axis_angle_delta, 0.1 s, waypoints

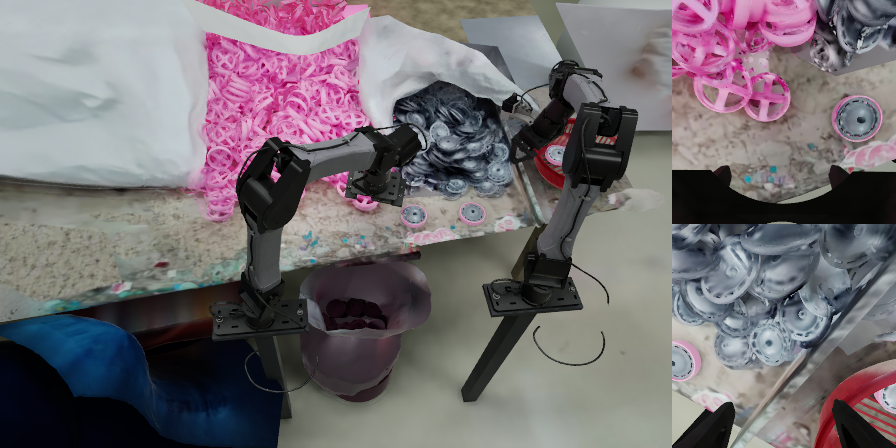R 345 -362 108, 13 20 -97, 61 -79 -8, 79. L 240 29 100, 30 -6 -95, -28 -96 -3, 84. Camera -520 193 1064, 58 -6 -81, -9 -100 0

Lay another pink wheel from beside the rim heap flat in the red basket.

right position: -1.8 4.0 1.2; rotation: -0.97 -0.08 -0.23 4.2; gripper: 7.9
left position: -0.1 4.5 1.9; rotation: -0.86 -0.34 -0.38 1.6; gripper: 8.5
